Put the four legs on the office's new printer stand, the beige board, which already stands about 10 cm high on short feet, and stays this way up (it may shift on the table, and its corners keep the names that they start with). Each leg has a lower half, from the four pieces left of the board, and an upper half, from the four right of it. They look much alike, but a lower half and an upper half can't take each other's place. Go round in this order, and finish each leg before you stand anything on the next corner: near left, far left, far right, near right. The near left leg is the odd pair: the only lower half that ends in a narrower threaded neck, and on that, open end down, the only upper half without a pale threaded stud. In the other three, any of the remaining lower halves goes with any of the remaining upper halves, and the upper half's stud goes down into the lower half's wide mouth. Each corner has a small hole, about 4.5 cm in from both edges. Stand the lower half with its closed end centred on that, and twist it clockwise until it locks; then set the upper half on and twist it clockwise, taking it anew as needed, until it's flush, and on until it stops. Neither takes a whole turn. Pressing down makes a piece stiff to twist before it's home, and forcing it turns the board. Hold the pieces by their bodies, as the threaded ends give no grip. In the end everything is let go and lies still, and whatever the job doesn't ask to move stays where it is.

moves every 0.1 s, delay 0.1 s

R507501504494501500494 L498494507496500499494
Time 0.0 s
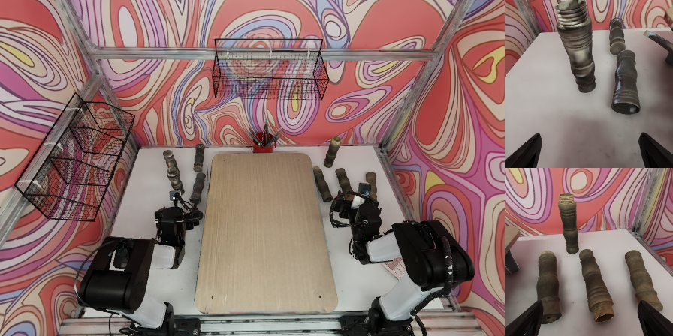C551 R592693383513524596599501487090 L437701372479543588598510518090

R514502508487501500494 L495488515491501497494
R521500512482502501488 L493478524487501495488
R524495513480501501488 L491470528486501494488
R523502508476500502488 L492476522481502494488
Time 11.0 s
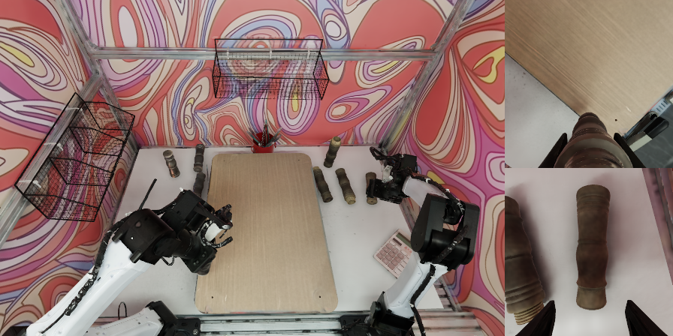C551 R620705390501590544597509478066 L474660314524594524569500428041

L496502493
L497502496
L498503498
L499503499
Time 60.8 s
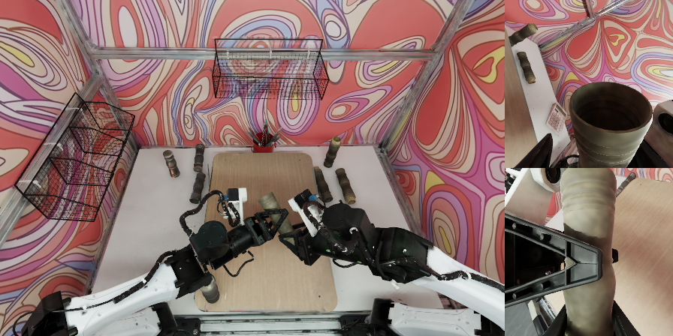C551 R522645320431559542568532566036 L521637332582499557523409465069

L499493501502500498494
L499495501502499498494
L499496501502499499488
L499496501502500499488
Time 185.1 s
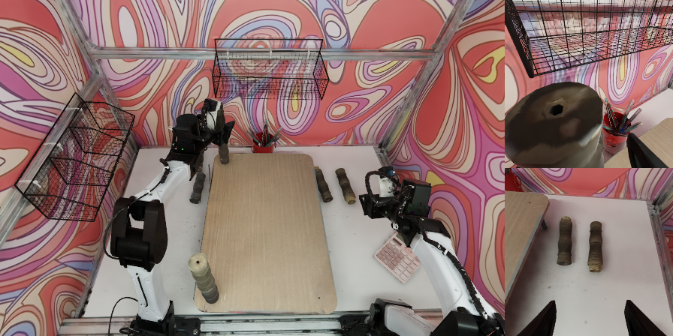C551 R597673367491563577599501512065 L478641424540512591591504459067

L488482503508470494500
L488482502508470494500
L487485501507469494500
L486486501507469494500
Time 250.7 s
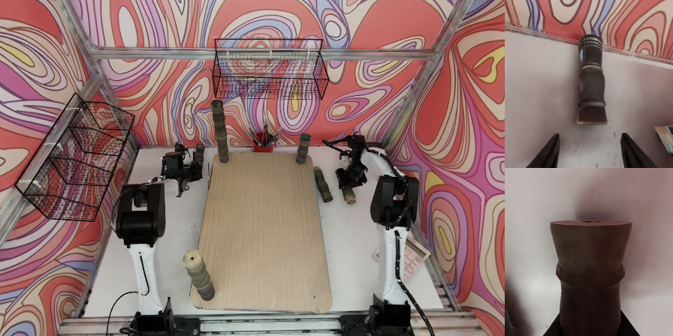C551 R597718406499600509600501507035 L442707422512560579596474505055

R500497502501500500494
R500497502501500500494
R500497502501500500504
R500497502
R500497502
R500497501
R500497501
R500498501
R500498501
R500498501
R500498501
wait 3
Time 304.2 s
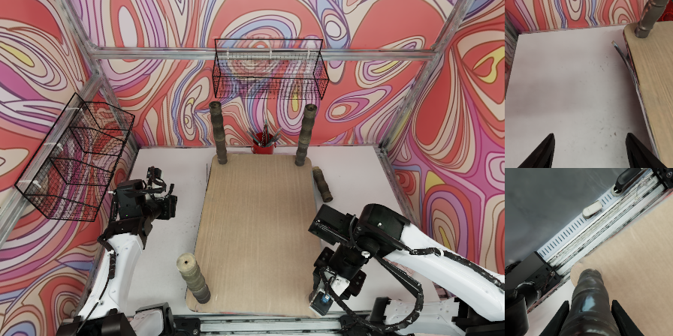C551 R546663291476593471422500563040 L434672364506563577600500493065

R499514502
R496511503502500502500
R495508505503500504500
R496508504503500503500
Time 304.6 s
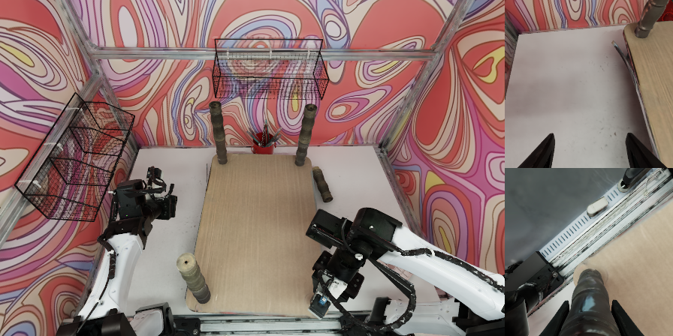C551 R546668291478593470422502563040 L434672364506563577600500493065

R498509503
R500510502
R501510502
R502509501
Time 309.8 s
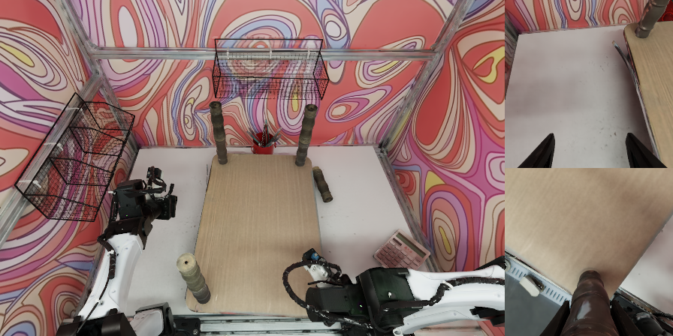C551 R544673293478592531585503552039 L434672364506563577600500493065

R502501498499504500500
R503501499499504499500
R502501499
R502500499
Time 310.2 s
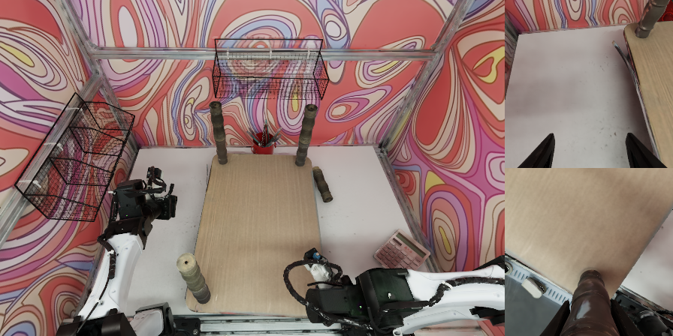C551 R544673293478592531587504549039 L434672364506563577600500493065

R503500499
R503500499
R502500499
R502500500
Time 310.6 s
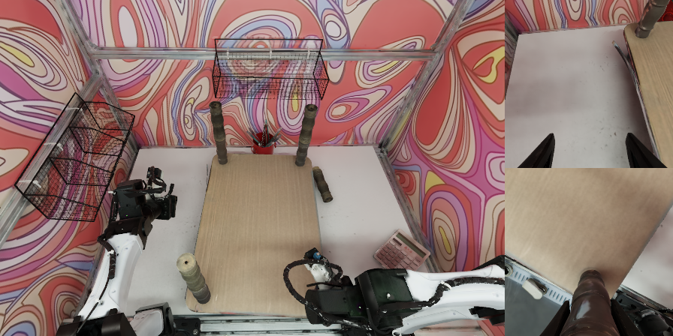C551 R544673293479592532588504548039 L434672364506563577600500493065

R502500500
R502500500
hold
hold
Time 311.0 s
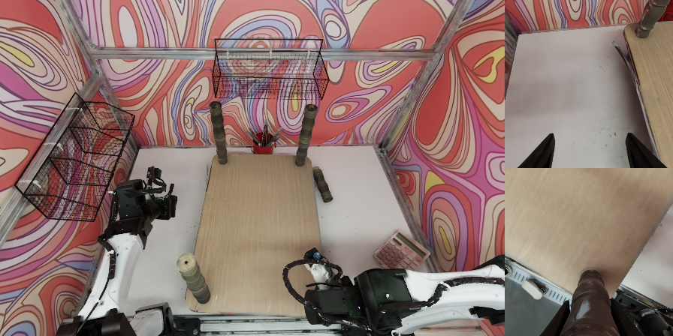C551 R544673293480593532588503547039 L434672364506563577600500493065

hold
R501501500500503499500
R501501500500508499500
R501501500500516500500
R501501500499523500500
R501501500499528501500
R500501500499530502500
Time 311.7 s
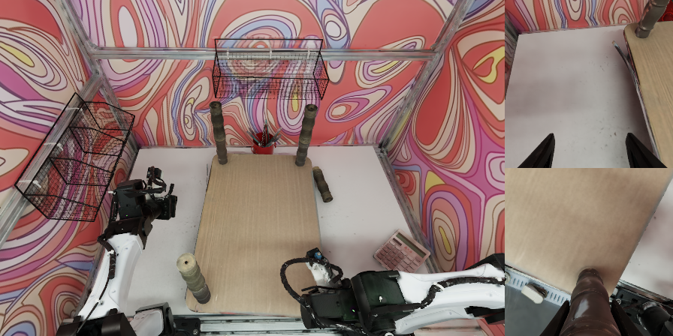C551 R544674292488593534594500533039 L434672364506563577600500493065

R499501500500523503500
R498502500500515504500
R498502499499509504500
R497502499499506504500
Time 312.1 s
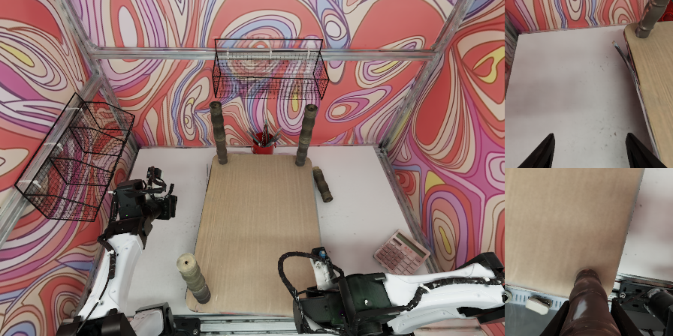C551 R545674293494593537598499518039 L434672364506563577600500493065

R497502499499504503500
R497502499499504503500
R497502499499503503500
R497502499499502503500
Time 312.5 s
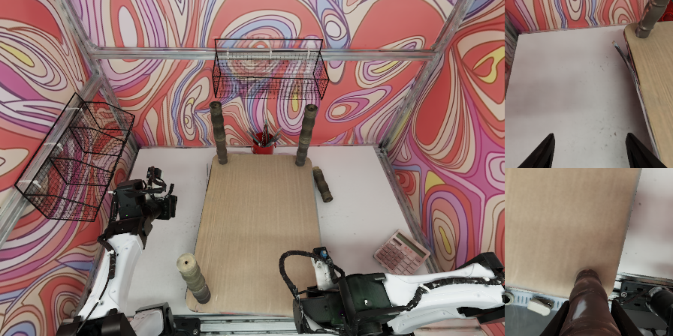C551 R545674293494593537599500516039 L434672364506563577600500493065

R497502499
R497502499
R497502499
R497502499
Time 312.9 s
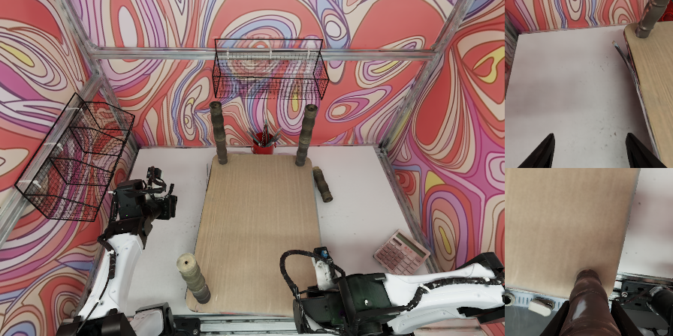C551 R545674293494593537599501515039 L434672364506563577600500493065

R497502499
R497502499499501502515
R497502499499501502515
R496499501501499502509
R492494505503498503500
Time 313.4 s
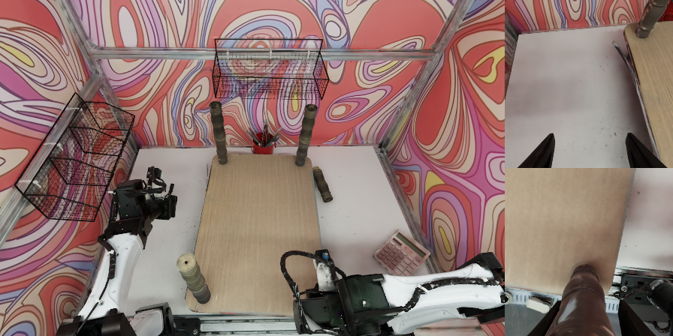C551 R546676291496595532599500512053 L434672364506563577600500493065

R492493506504497503500
R492493505504497503500
R492492506504490503514
R493491506504483503514
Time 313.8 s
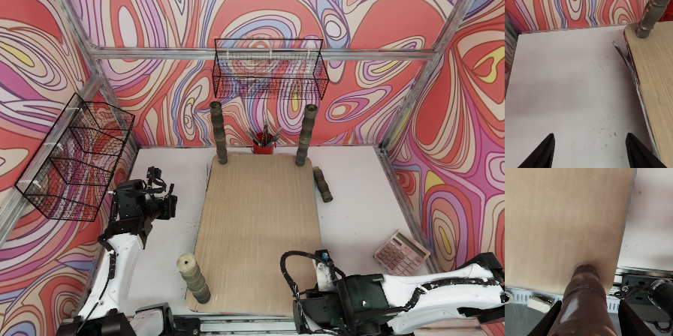C551 R546676291496594533599500514060 L434672364506563577600500493065

R494491505503478503508
R495492504503475502500
R497495504502474500500
R498499503502473499500
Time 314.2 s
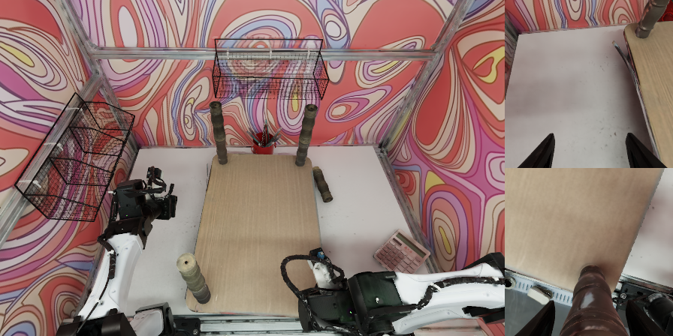C551 R544673292485593532593503535067 L434672364506563577600500493065

R498501502502473499500
R497501499501472499500
R496501497500472499500
R495501497499471499500
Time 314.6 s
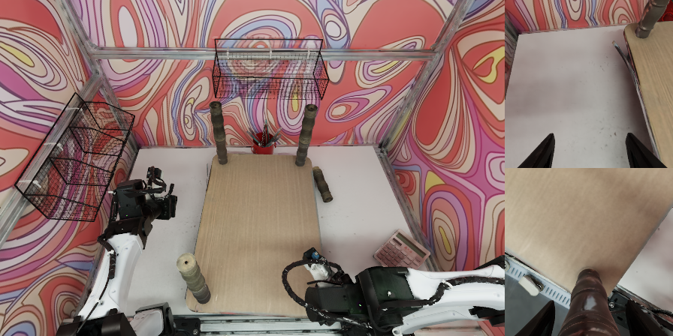C551 R544672293478593530582500557067 L434672364506563577600500493065

R495501496499471499500
R495501495499471500500
R495501494499470500500
R495502494499470501500
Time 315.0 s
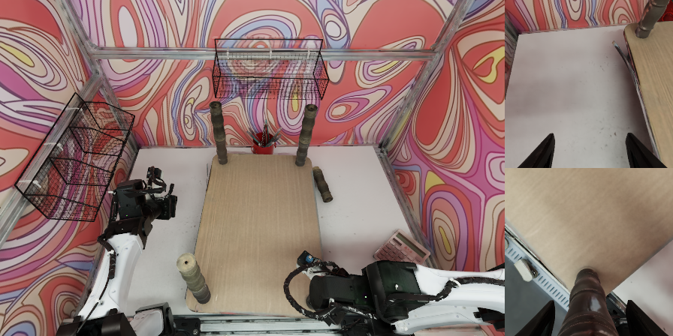C551 R544672293474593524565499576067 L434672364506563577600500493065

R494502494499470501500
R493501493499470501500
R493501493498470502500
R493501493498470502500
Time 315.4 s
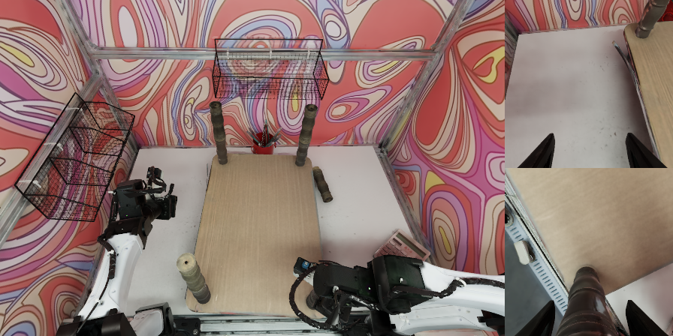C551 R545672293471594516543498590067 L434672364506563577600500493065

R493500493498472503500
R493500492499473503500
R493500492499478503500
R493500493499482503500
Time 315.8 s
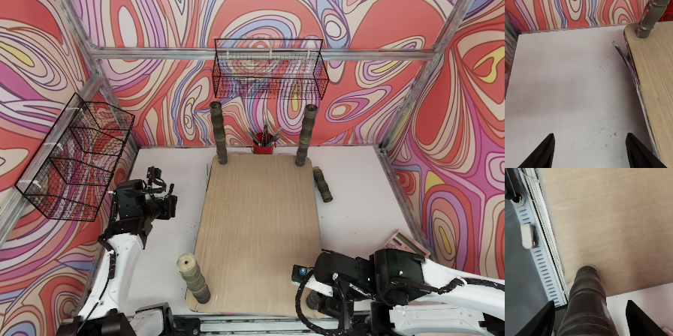C551 R545672293469595509522498598067 L434672364506563577600500493065

R494500495498488504500
R494500496498493504500
R494500496498495504495
R494500496498497503495
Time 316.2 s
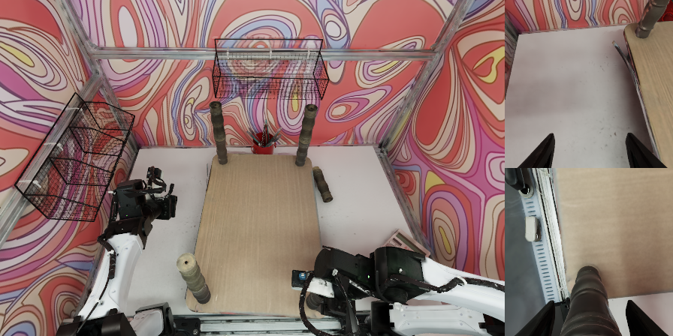C551 R544672292468594507514498599066 L434672364506563577600500493065

R494500496498497503492
R495499497498498503492
R497499498498499502492
R498499499499500502492
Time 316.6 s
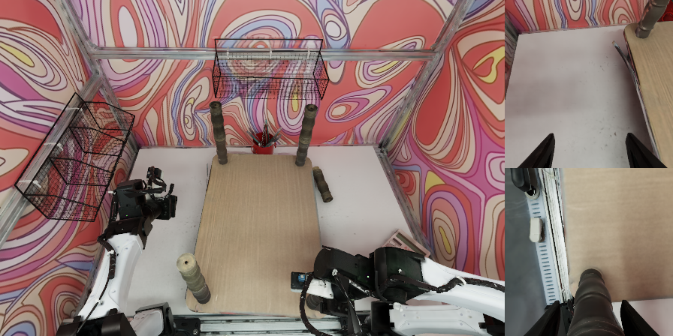C551 R543672291466594504511500599056 L434672364506563577600500493065

R499500500500501501492
R500500500500501500492
R500500500500501500492
R500500500500501500492
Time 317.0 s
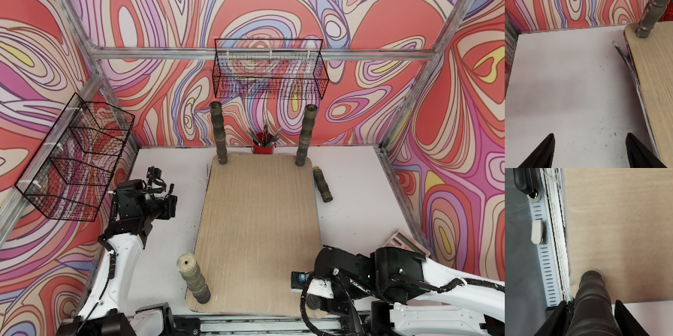C551 R543672292465593505512500599043 L434672364506563577600500493065

R500500499499500500492
R500500498499500500492
R500500497498500500492
R500500497498500500495
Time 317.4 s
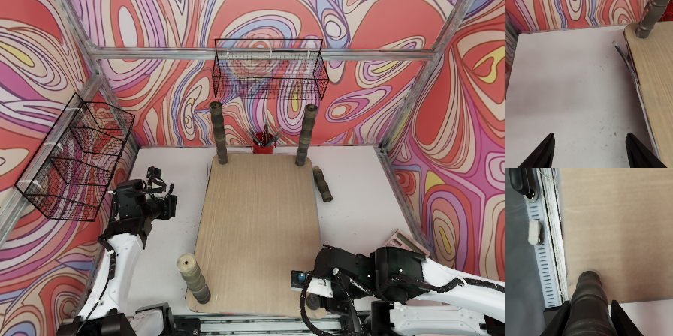C551 R543672292465593506512499599039 L434672364506563577600500493065

R500500497498500500495
R500500497498500500506
R500500498
R500500498
R500500498
R500500498
R500500498
R500500497
R500500497
R500500498
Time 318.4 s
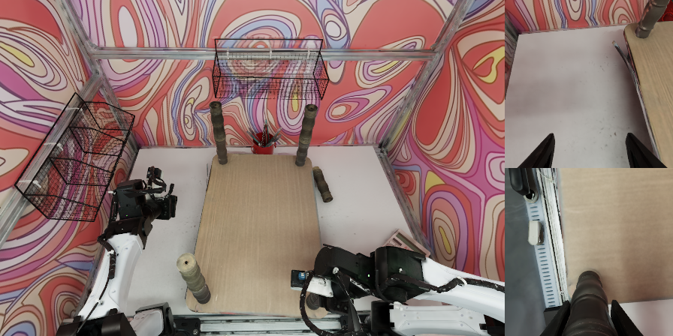C551 R543672292465593505513499599039 L434672364506563577600500493065

R500500498
R500500498
R500500498
R500500498
R500500498499504500500
R500501499499508500500
R501501500499514500500
R501501503500520499500
R502502506500526499500
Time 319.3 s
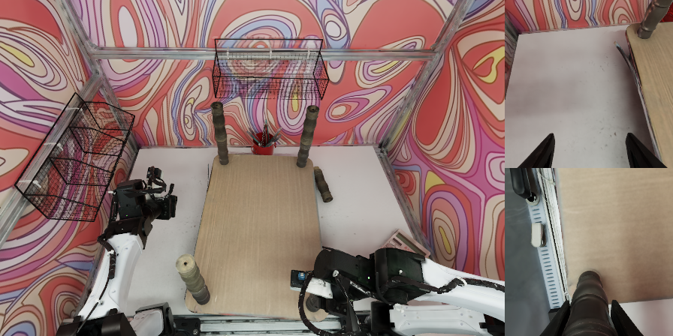C551 R542672290464593505517502598039 L434672364506563577600500493065

R504502510501531499500
R505502514503534499500
R507502515504532498500
R507502515504532497500
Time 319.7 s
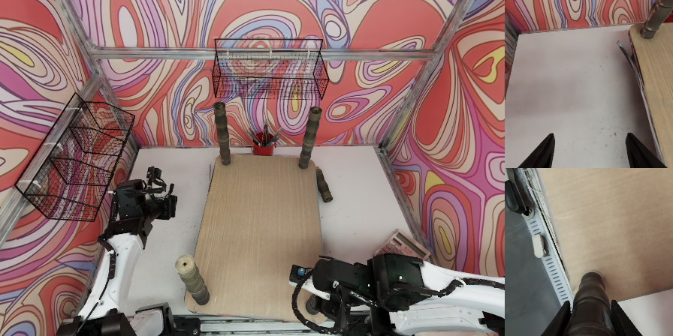C551 R542672290466593510539504592038 L434672364506563577600500493065

R508502514503533497500
R509501514503534498500
R510500514504533498500
R509500512504525498500
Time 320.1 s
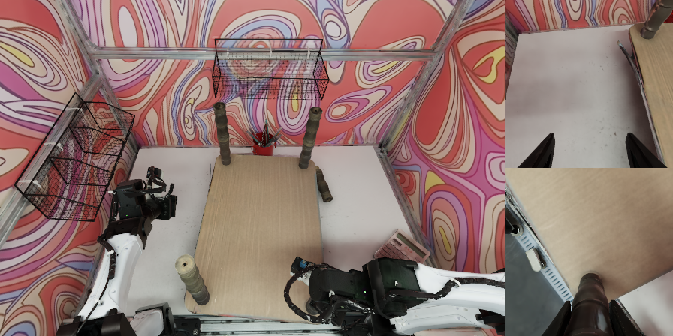C551 R542673291471594518562505578037 L434672364506563577600500493065

R509500512505517498500
R508499511505511498500
R508499511505508498500
R508499511506506498500
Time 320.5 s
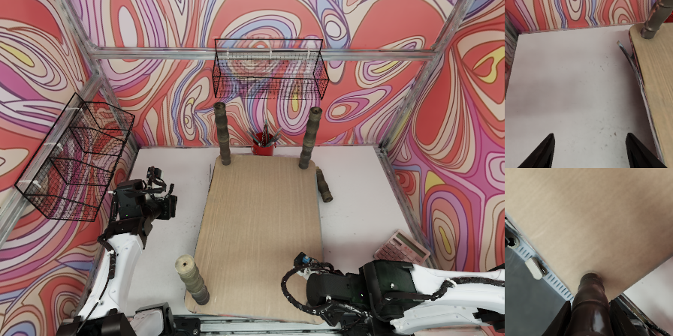C551 R542673291472594519570506571037 L434672364506563577600500493065

R508499511506505497500
R508499511506504497500
R507499510506503498500
R506499509506502498500
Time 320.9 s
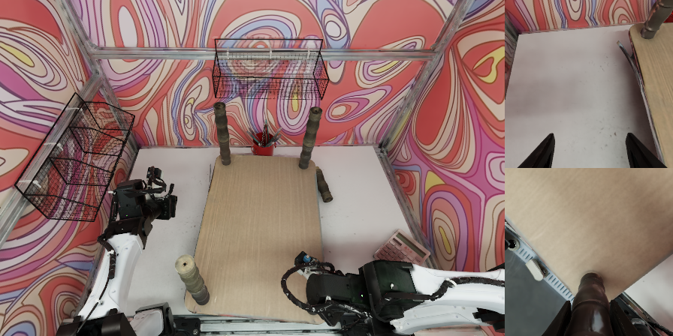C551 R542673291473594520572506569037 L434672364506563577600500493065

R505499509506501498500
R504498509506501498507
R503498508505500499500
R501498507505500500500
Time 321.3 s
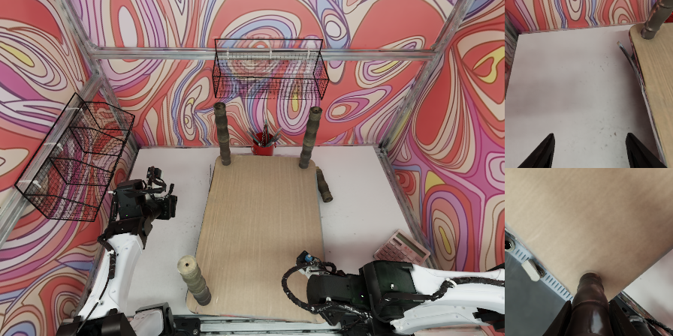C551 R543673292475594521573504568036 L434672364506563577600500493065

R500498506504499500500
R500498506504499500500
R499498505503499500500
R498498503
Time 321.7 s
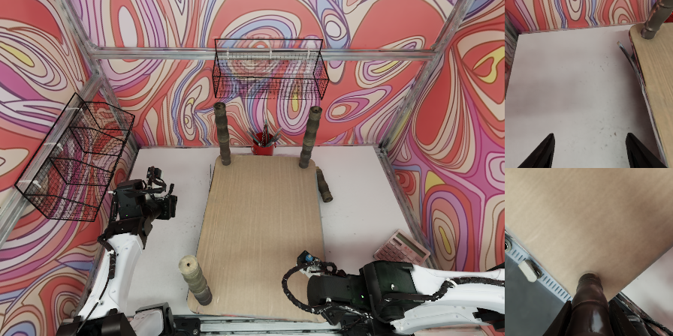C551 R544673292476594523573502568036 L434672364506563577600500493065

R498499502
R498499502
R498499502
R498499501
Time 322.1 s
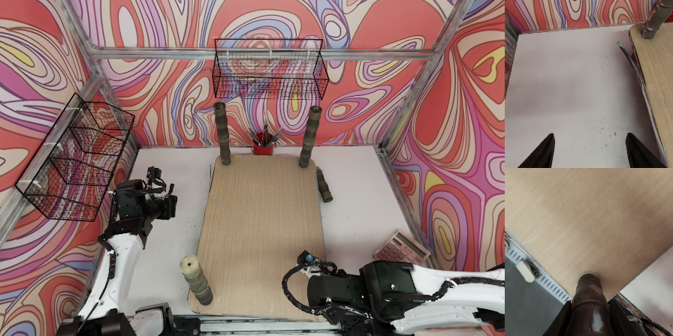C551 R544673293476594524573501569036 L434672364506563577600500493065

R498499501
R498499501
R498499501
R498499501
R498499501
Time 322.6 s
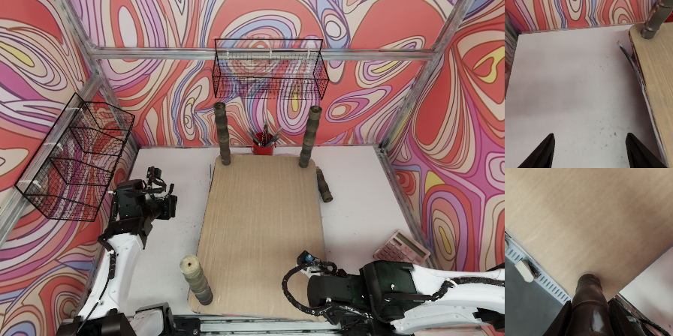C551 R544673293476594524572501569036 L434672364506563577600500493065

R498499501
R498499503500501501504
R498499504500500500500
R498499507
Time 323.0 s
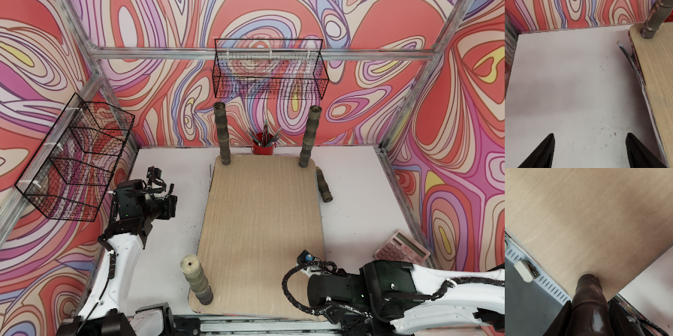C551 R545673294477594524572500569036 L434672364506563577600500493065

R497499508
R496499508
R495499508
R494499509
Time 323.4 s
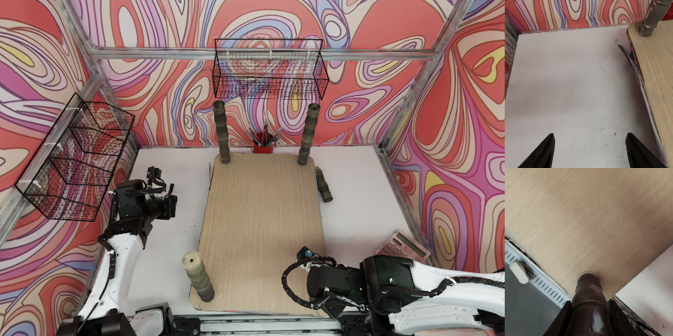C551 R545673296478594524572499570036 L434672364506563577600500493065

R493499509
R493499506
R493499503
R493499502
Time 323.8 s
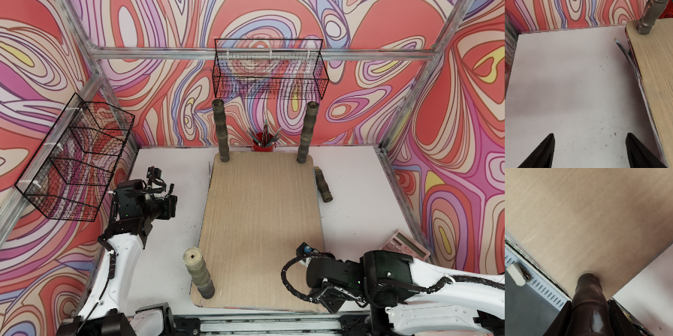C551 R545673298478595524571499570036 L434672364506563577600500493065

R493499501
R493499501
R493499501
R494499501
R494498501
R495499500
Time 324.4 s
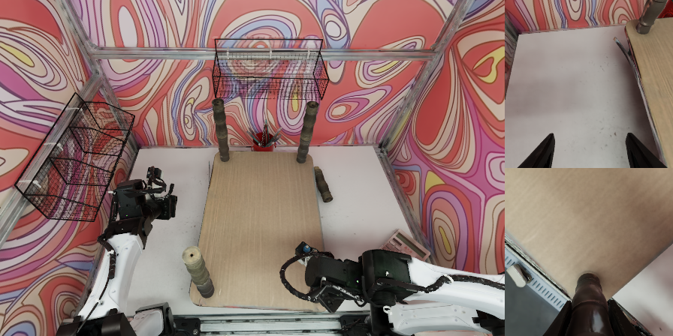C551 R544673298478595524572499570036 L434672364506563577600500493065

R496499500
R496499500
R497499500
R497499500
R497499500
R497499500
R497499500
R497499499
R497499499
R498499499
R498499499
R498499499
R498499499
R498499499
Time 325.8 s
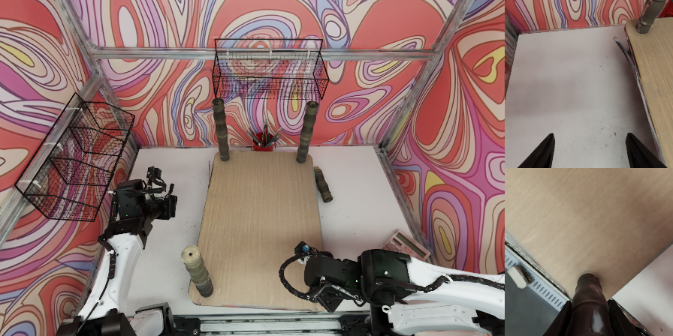C551 R544673299478594524572499569036 L434672364506563577600500493065

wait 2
R499499500500500501531
R499499500500501501531
R504501497498499498518
R511505493496498495500
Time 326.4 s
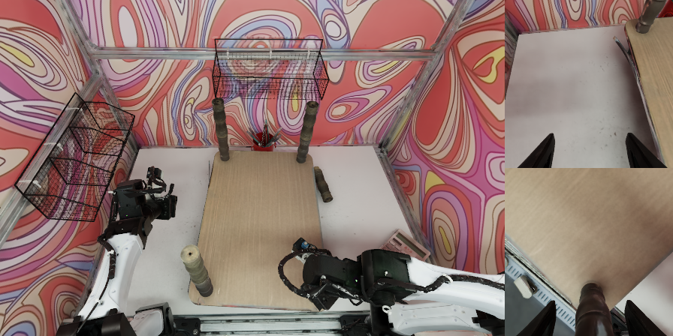C551 R540672301472592528574502567065 L434672364506563577600500493065

R512505492496498494500
R511505492496497494500
R513494489496497494500
R513481488497498496500
